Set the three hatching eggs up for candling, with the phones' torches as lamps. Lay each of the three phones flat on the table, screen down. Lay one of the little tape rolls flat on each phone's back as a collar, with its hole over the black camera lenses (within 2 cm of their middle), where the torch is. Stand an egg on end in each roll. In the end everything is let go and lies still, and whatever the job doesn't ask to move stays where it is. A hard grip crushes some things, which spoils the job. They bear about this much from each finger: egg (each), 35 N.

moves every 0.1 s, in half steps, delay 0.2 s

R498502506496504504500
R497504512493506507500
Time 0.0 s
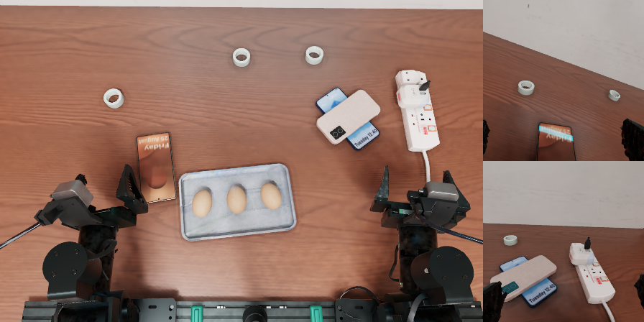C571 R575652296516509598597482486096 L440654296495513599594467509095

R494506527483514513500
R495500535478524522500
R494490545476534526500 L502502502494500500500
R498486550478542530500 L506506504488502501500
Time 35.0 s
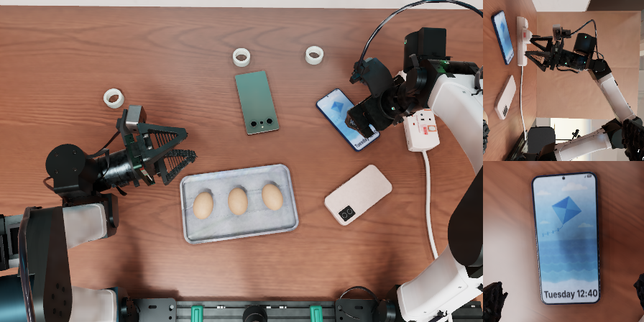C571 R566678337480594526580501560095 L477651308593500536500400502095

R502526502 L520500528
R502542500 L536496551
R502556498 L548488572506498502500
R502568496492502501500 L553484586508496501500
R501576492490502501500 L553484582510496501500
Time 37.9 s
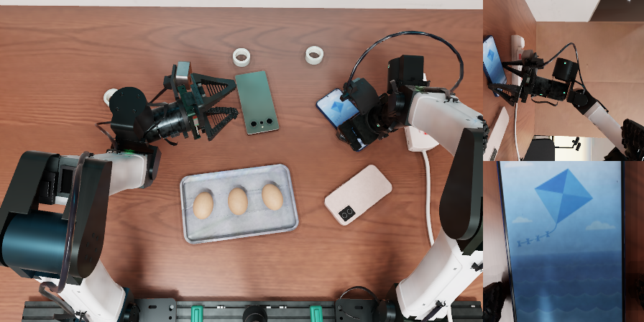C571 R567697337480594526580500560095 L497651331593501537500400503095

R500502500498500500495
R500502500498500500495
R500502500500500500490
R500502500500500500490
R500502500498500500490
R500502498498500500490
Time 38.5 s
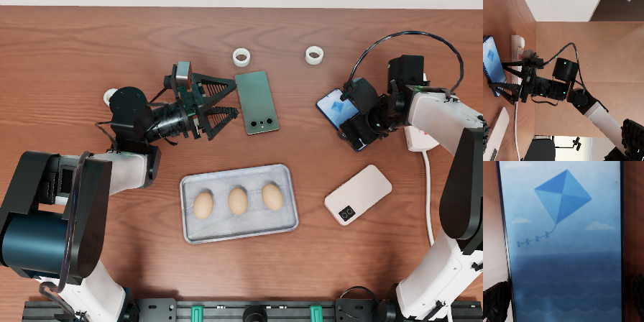C571 R567697338480594527580500560082 L497651331593501537500400502095

R500502498498500500490
R500502498500500500490
R500502498500500500495
R500502498498500500495
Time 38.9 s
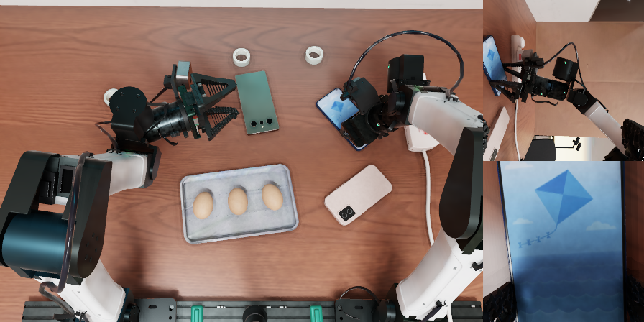C571 R567697338480594527580500560075 L497651331593501537500400502095

R500490502502500500495
R500478506506500500505
R501452514514500499500
R500426520520500498500
R494402521521502506500
R488380525523506512500
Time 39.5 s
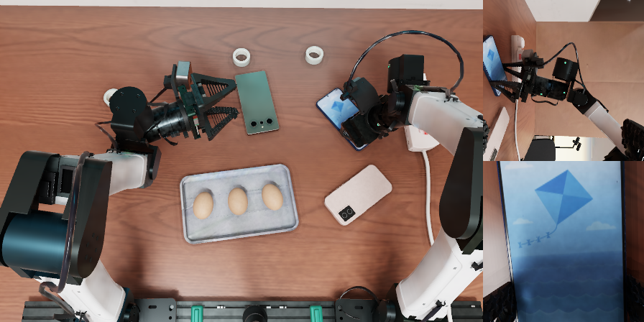C571 R567697337480594526580501560075 L497651331593501537500400502095

R476376526520510524500
R464378529515514537500
R454386524510516545500
R445392518506516550500
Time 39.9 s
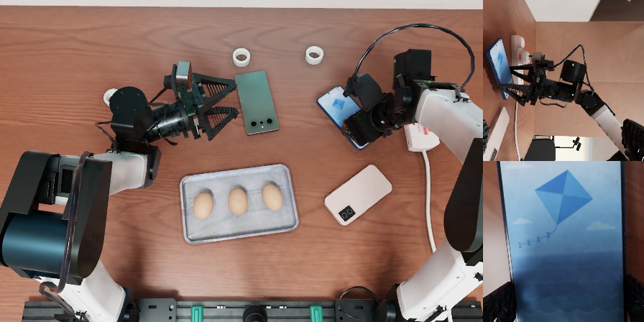C571 R564689336473593525582508557075 L497651331593501537500400502095

R439394515504516552500
R435394515504516554500
R435394513505518556500
R433394509503518556500
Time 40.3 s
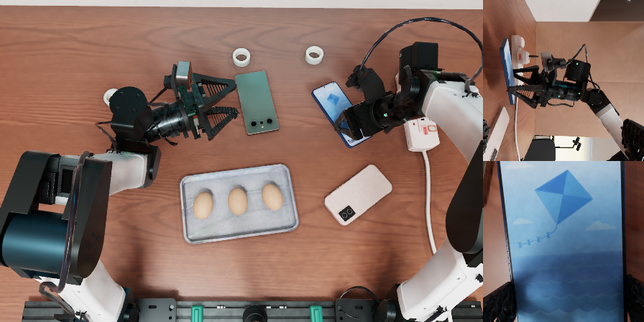C571 R557683334455587520582532548075 L497651331593501537500400502095

R432394505501518556500
R430396500499516556500
R427400494499516558500
R427404490497514558500
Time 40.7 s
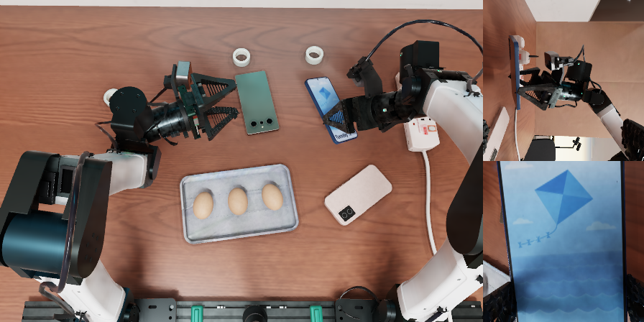C571 R549676334437575520576554536075 L497651331593501537500400502095

R422408482493514559500
R420408480491512559500
R420406476489512561500
R424406474487510561500
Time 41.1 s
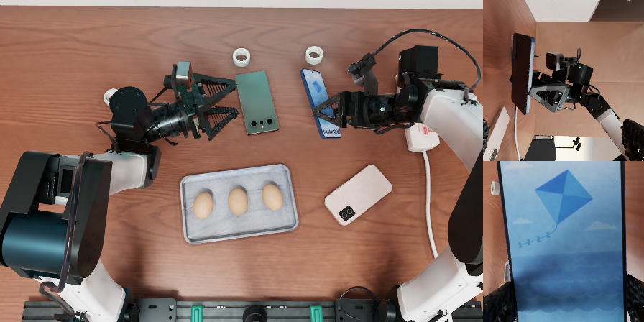C571 R540671333423559524564573526075 L497651331593501537500400502095

R425410470483510560500
R429412466479508558500
R433418461474506556500
R438424459470504553500
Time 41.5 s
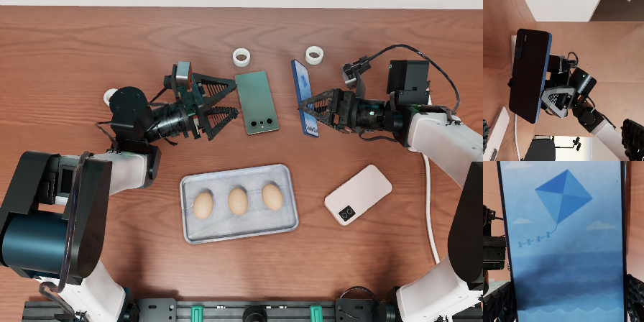C571 R531665333412537530544587520075 L497651331593501537500400502095

R445432460468502549500
R451438464469502543500
R464448471473500532500
R470462474472500526500
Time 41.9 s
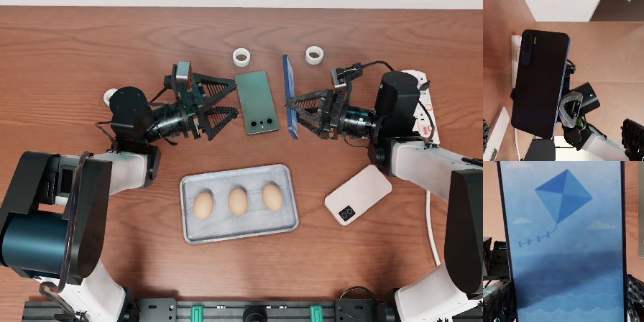C571 R522658330407517532523596514075 L497651331593501537500400502095

R474466480480502522500
R475472484486502519500
R477478488487502517500
R483480493489504513500
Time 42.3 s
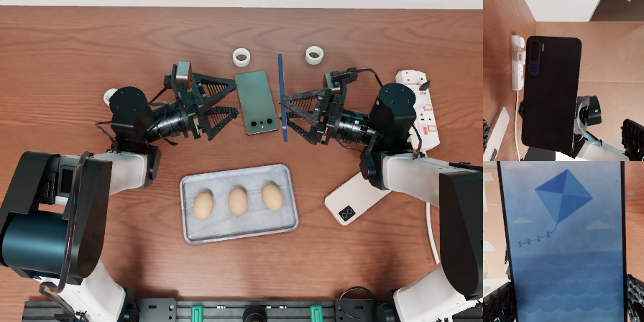C571 R519655327405509531511599505075 L497651331593501537500400502095

R483478493491506513500
R483474493495506514500
R484476495497506512500
R490482499497506508500
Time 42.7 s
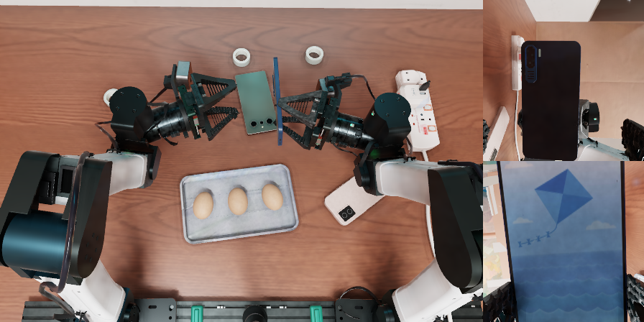C571 R516654325405504530504600500075 L497651331593501537500400502095

R494482500500506504500
R496478502504504504500
R496476502506504502500
R496478500508504501500
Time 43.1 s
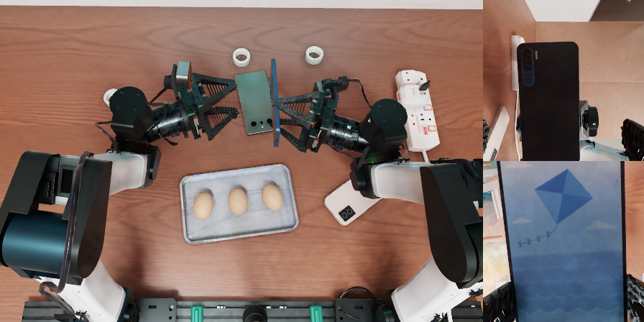C571 R516654325405503531501600495075 L497651331593501537500400502095

R496478500508504501500
R498478500508502501500
R500478500508502501500
R500480498506500502500
